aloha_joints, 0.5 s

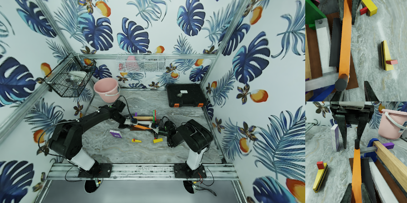R joints 29 107 22 69 -42 -19, 264 -25 80, 27 94 -20, 96 -25 13, 14. L joints -16 99 66 -47 33 79, 278 96 89, -8 -55 -83, -98 20 -4, 30. Camera -56 -61 808, 63 0 -78, 0 -100 0
[-0.271, 1.721, 1.154, -0.824, 0.570, 1.375, 0.32, 0.512, 1.865, 0.386, 1.202, -0.740, -0.337, 0.15]

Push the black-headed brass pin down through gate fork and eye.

[-0.240, 1.701, 1.175, -0.864, 0.607, 1.420, 0.32, 0.515, 1.860, 0.387, 1.198, -0.738, -0.333, 0.00]
